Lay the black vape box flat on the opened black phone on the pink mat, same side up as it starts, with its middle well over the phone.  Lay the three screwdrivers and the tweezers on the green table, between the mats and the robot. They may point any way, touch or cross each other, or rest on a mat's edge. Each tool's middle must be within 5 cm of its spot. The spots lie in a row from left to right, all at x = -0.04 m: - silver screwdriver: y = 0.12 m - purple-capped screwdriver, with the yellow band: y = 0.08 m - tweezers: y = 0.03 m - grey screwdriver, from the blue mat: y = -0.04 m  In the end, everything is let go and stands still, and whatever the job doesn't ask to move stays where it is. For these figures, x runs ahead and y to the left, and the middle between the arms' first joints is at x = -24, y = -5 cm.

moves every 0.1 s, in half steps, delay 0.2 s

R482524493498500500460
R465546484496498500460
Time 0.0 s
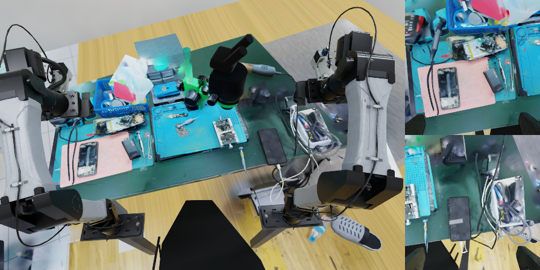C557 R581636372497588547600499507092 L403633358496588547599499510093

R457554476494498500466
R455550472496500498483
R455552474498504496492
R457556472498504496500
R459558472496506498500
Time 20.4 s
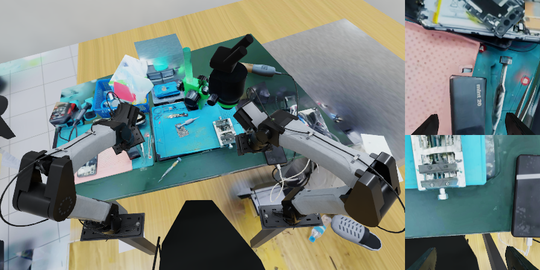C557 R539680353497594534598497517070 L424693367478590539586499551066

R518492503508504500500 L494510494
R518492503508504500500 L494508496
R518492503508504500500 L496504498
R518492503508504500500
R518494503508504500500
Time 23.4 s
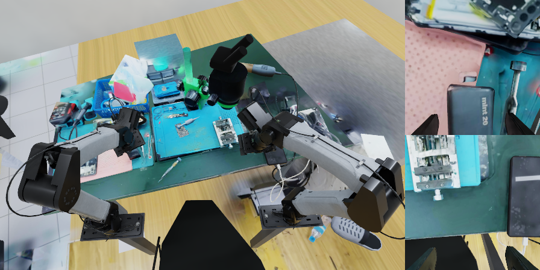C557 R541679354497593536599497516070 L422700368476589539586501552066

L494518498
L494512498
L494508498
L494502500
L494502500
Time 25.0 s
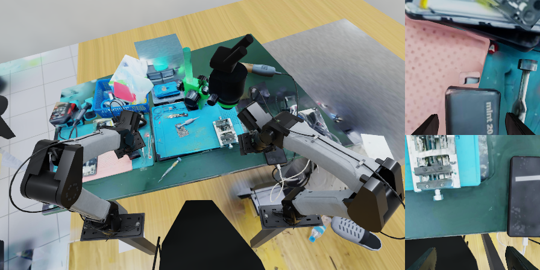C557 R541679354497593536599497516070 L421704368476589538586501552066

L498498500500502500460
L498498500500502500460
L500498500500502500460
hold
hold
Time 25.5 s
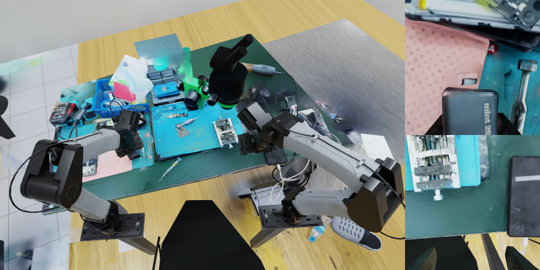C557 R541679354497593536599497516070 L421704368476589538586501551049

L499470510510500499490
L501442520518500497490
L491406510516506497490
L480382497512512499490
L458394500512516499490
L444418505514520499490
L436448494506524500490
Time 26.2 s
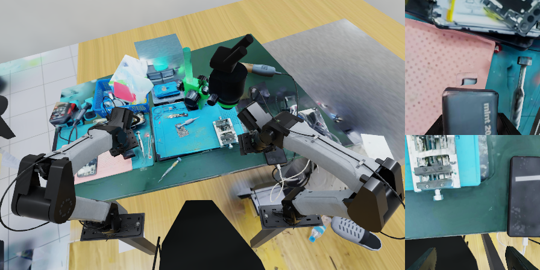C557 R541679354497593537599497516070 L418694365478589540587500549049

L437464488502528500490
L435470486500530500490
L437474487502532500490
L437474488502534502490
L436470490504534502490
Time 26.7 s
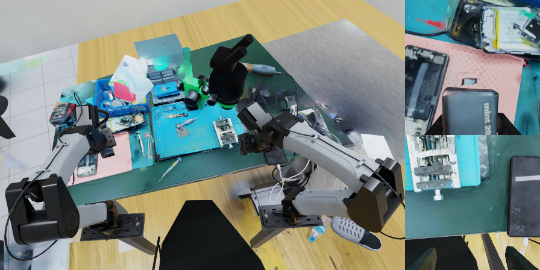C557 R541679354497593537599497516070 L401687361481589541590499544049

L436468494506534502490
L442486503508536502490
L456508508506536502490
L467520510506534502490
L483512511506526500490
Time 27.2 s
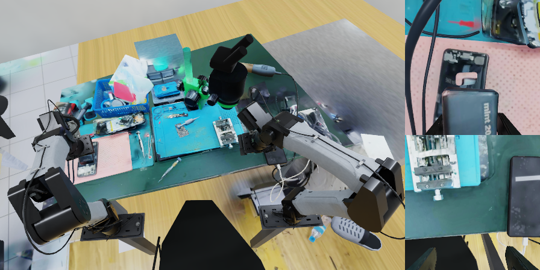C557 R541679354497593537599497516070 L385688355486590540594500533049

L498518508504518500490
L508522508504512498490
L510526505504508496490
L510524503504506496490
L508518502504504496490
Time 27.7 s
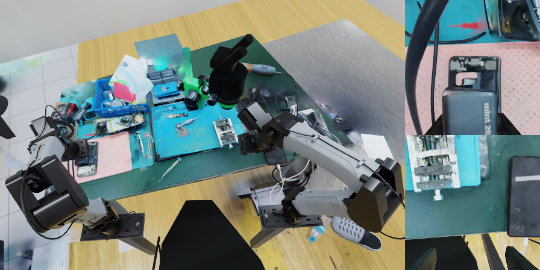C557 R541679354497593537599497516070 L381693356489590542597502522049

L506516504
L506516504
L506516504
L506514502
L506506504
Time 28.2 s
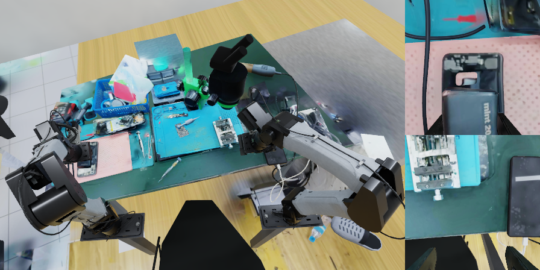C557 R541679354497593537599497516070 L381698356489590543598501521049

L506500504
L504498506
L504498506
L504498504
L506496504
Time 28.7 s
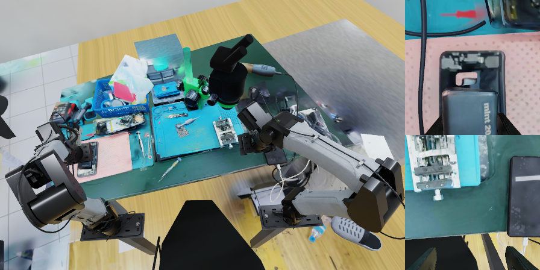C557 R541679354497593537599497516070 L382700356490590543598501521049

L506496504
L506496504
L506496506
L506496506
L504496504
L504496504
L504496504
L504496504502502498515
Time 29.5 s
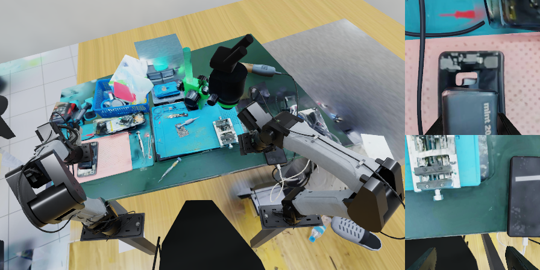C557 R541679354497593537599497516070 L382700356490590543598501521049

L502496504502500498515
L502496504502502498513
L502496504
L502496504
L502496504
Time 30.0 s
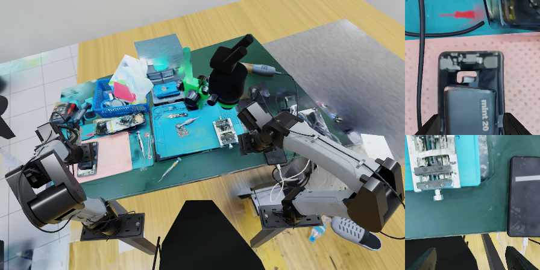C557 R541679354497593537599497516070 L382700356490590543598501520062

L502496504
L502496504
L500496502
L500496502
L500496502
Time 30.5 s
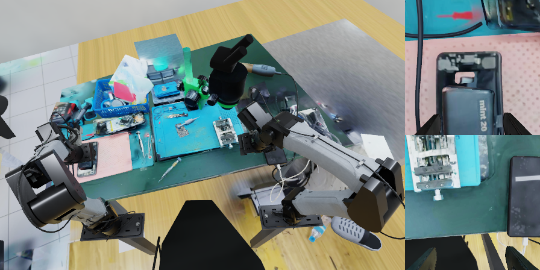C557 R541679354497593537599497516070 L382700356491590544598500520062

L500496502
L500496502
L500496502
L498496502
L498496504
L493468514510500505500
L489440523518498509500
L501406518516496509474
L515382513510494507474
L539410520504492504487
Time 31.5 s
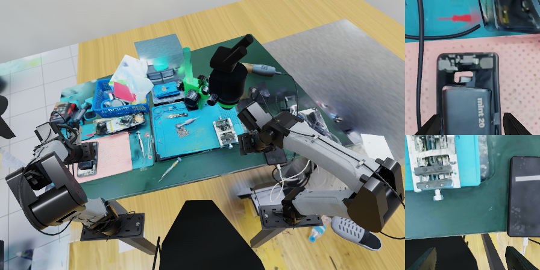C557 R541679354497593537599497516070 L383697356491589545598500520055

L556446533502490504500
L564480530496486502500
L563492525494482500500
L560490529496480502500
L558492531496478502500
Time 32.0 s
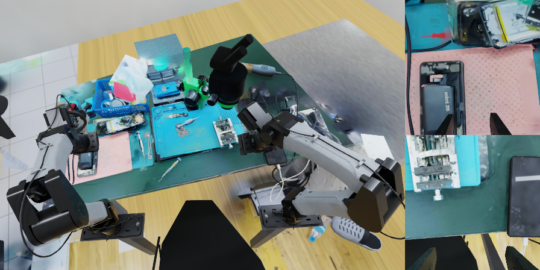C557 R541679354497593537599497516070 L395686360493590544598499518037

L560498531496478502500
L560500531494478502500
L560498531496478502500
L560496533496478502500
L564496534498478502500
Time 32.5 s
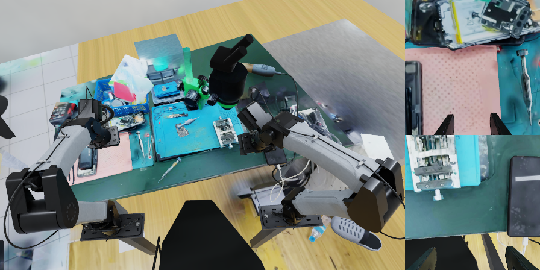C557 R541679354497593537599497516070 L411687365493592537598499521037

L564498536498478504500
L556506533498480504500
L545510528500480502500
L533512524500482502500
L529508522502484502500
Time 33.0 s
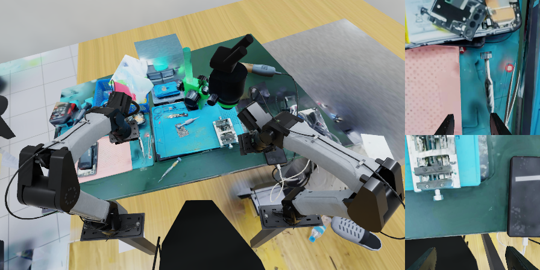C557 R541679354497593537599497516070 L426690370492595531596500526037

L525504523504488504500
L515498519506490504500
L505500516506492504500
L501502516508494504500
L499508514506496504500
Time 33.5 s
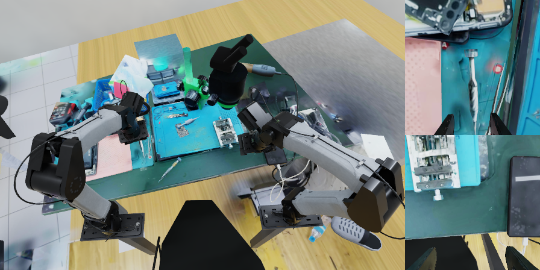C557 R541679354497593537599497516070 L432693371491596527595500531037

L498514508504496506500
L498520502502496506500
L496524498500496506500
L494522494500496508500
L494518492498496508500
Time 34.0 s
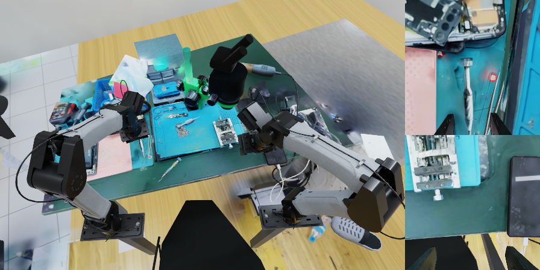C557 R541679354497593537599497516070 L432694374492595531595498532037

L494512494500496508500
L496512494500496506500
L496512494500498506500
L496512494500498506500
L496512492498498506500
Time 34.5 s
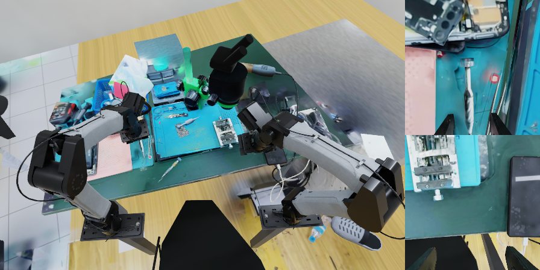C557 R541679354497593537599497516070 L432695374491595530594498533037

L496510492498498506500
L496510494500498506500
L496510494500498506500
L496510494498498506500
L496510494498498506500
L496510494500498506500
L494526492500496506493
L493538490500494506493
L493542486498492508500
L493542488496494508500
L492536492498494508500
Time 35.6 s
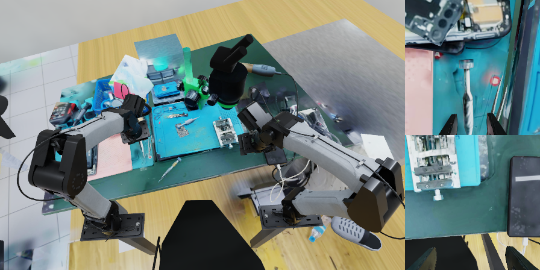C557 R541679354497593537599497516070 L432698374492595531594497533030

L494532492498496506500
L495530490498496506500
L495526490500496506500
L495528490498496506500
L495528490498496506500
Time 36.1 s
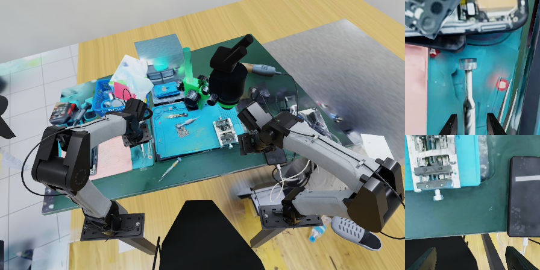C557 R541679354497593537599497516070 L432703374491595530594498534030

L494524492498496506500
L495518490498496506500
L494512492500496506500
L494512492500498506500
L494512492500498506500
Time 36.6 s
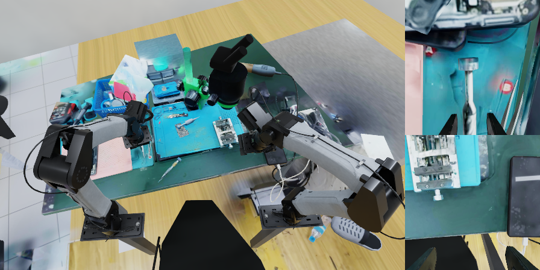C557 R541679354497593537599497516070 L432705374491595530594498534030

L494510492500498506500
L494510492498496506500
L494510492498496506500
L494508492500496506500
L494508492500498506500
L494508492500498506500
L494508492500498506500
L494508492500496506500
L494508492500496506500
L496506494500498506500
L496506496
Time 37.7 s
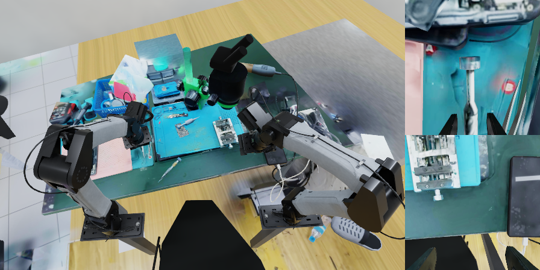C557 R541679354497593537599497516070 L432706373491595530594498535030

L498506496
L496506496
L498506496
L498506496
L498506496
L498506496
L496506496
L496506496
L496504496
L498504496
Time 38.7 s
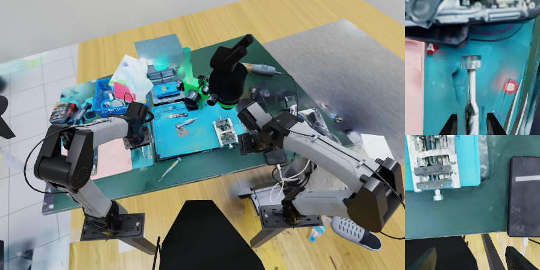C557 R541679354497593537599497516070 L432706373489595530594500535030

L498504498
L498504496
L498504496
L498504498
L500504498
L498504496
L498504496
L498504496
L498504496500498502470
L498504496500498502470
L502504496498500500491
L502504496498500500491
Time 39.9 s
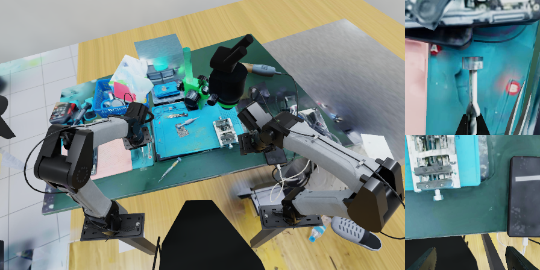C557 R541679354497593537599497516070 L431706373488594530593501535009

L502502496498500500491
L502502496
L502502496
L502502496
L502502496
L502502496
L502502496
L502502496
L500502498
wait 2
L504474508506500496491
L507446518516500495491
L507420512516512495491
L508398506516524495491
L518402493512540495491
L527410489514550495491
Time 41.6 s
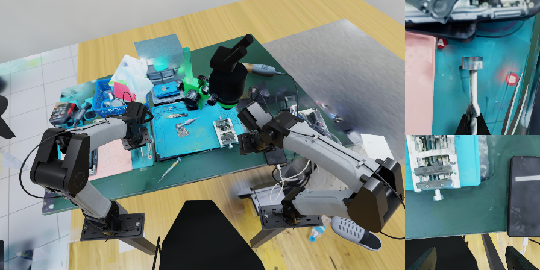C557 R541679354497593537599497516070 L431702370488595530594501534009

L535434476512556497491
L542454464510560499491
L547476446504562500491
L545490438500562500491
L545492438502560500491
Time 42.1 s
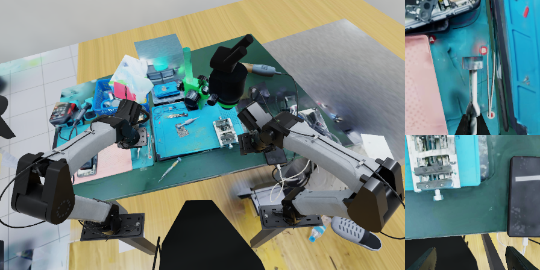C557 R541679354497593537599497516070 L436690364498594535600500506009

L545490440502560498491
L545490438502560498491
L545490440502560498491
L545496440502560498491
L545504440502560498491
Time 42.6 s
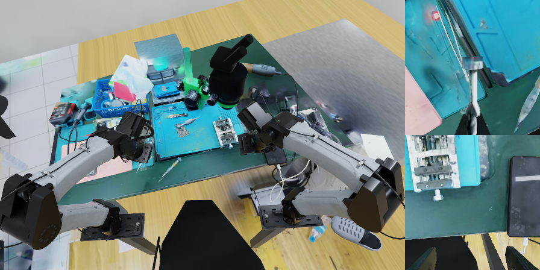C557 R541679354497593537599497516070 L444691350509595531595501470009

L534526456502558498491
L526538471502554498491
L517532485502544496491
L514528493502530496491
L512526499502520494491
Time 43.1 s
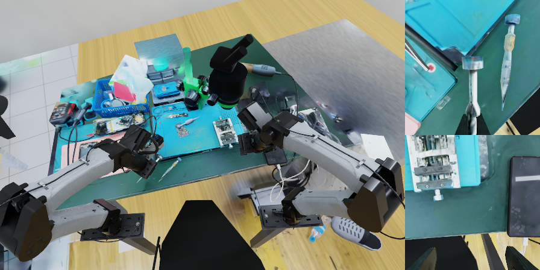C557 R541679354497593537599497516070 L449696340517595525580501441009

L508524500502512496491
L506520500502508496491
L506516504502506494491
L506514504502504494491
L506512502502504494491
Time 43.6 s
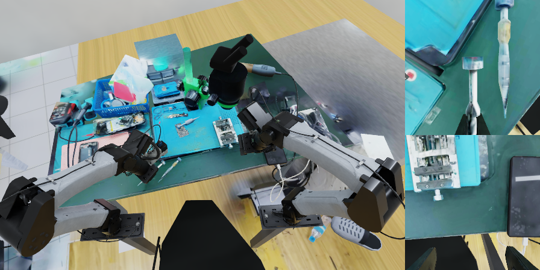C557 R541679354497593537599497516070 L450702339519595523575501433009

L508512502502504496491
L508510504502504496491
L506504504502502496491
L506498504502502494491
L506496504504502494491
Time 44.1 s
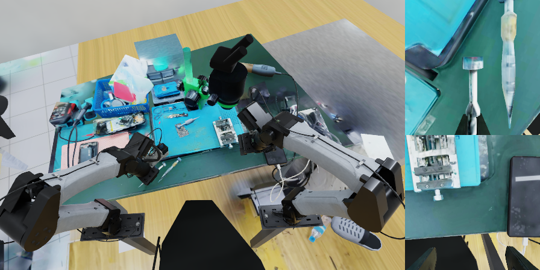C557 R541679354497593537599497516070 L450706339519596522574501433009

L506494506504502494491
L506494504504502494491
L506494504502502494491
L506494504502502494491
L506494504502504494491
L506494504502502494491
L506494504502504494491
L506494504504504496491
L506494504504504496491
L506494504504502496491
L506494504504502496515
L504494504502502496515
L506494504504502496511
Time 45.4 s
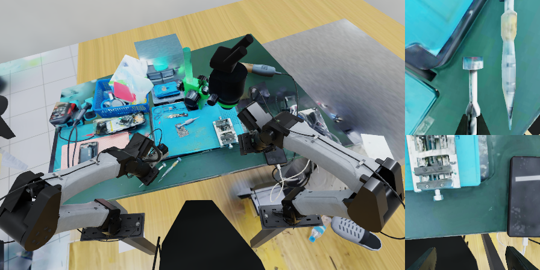C557 R541679354497593537599497516070 L450706339519595523574501433011

L506494504504502496500
L506494504504502496500
L506494504504502496500
L506494504504502496500
L504494504502502496500
L504494504
L504496502
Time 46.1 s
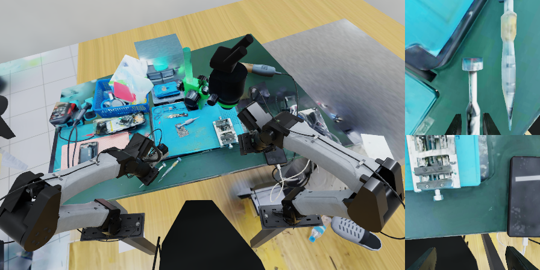C557 R541679354497593537599497516070 L451706339520595523574501433023

L504496502
L504496502
L504496502
L504496502
L502496502
L502496504
L502496504
L502496504
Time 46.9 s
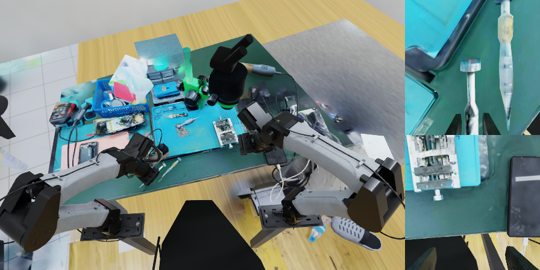C557 R541679354497593537599497516070 L451706339521595523574500432023

L500496504
L507468512508500492500
L515440521515500487500
L509418519513486489500
L503406518508474492500
L492416536506458496507
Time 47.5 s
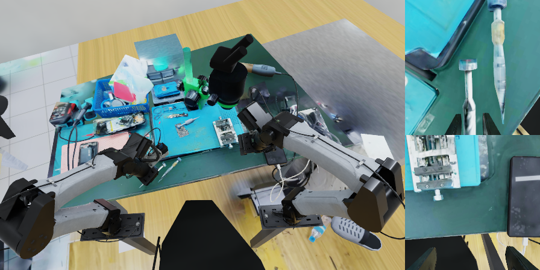C557 R541679354497593537599497516070 L451702338523594525573500432023

L485430553504448498507
L478454569502442500500
L472474577500438502500
L465484582498436504500
L467486586500436504500
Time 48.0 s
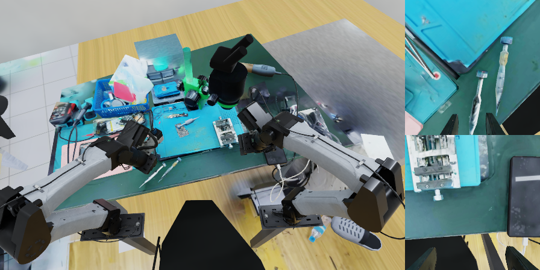C557 R541679354497593537599497516070 L451690344519593530587498450029

L469484588502436502500
L469486584504438502500
L474486565504452502500
L477496555504456502500
L477502549504458502500
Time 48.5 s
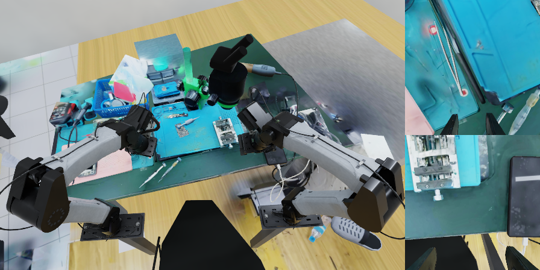C557 R541679354497593537599497516070 L446691358507595530598499482029

L477508547504458504500
L480502539506466504500
L484500531506476502500
L487500525508482502500
L489504523506486502500
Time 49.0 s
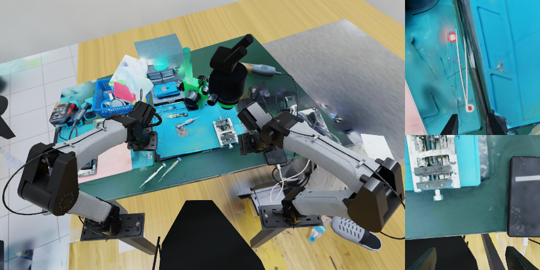C557 R541679354497593537599497516070 L444694363500596529600499501029

L487512517504488504500
L485518509502490506500
L484520505500492506500
L482518501498492506500
L484516499498492506500
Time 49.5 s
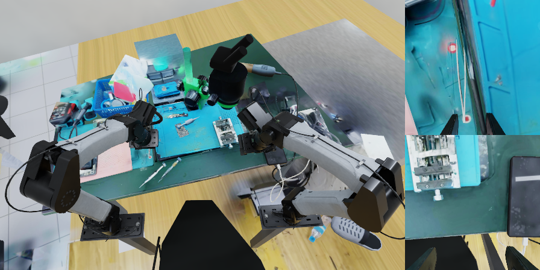C557 R541679354497593537599497516070 L445694366500594533600498505029

L484512501498492506500
L484510501498492506500
L484510501498492506500
L484508501500492506500
L484508501500492506500
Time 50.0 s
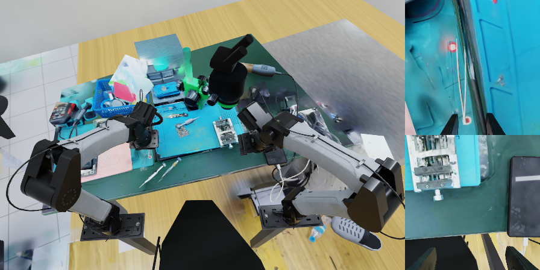C557 R541679354497593537599497516070 L445695366500595532600498505029

L484508501500492506500
L484508501500492506500
L484510501500492506500
L486508501498494504500
L490506499
L492504502
L492504500
L492502500
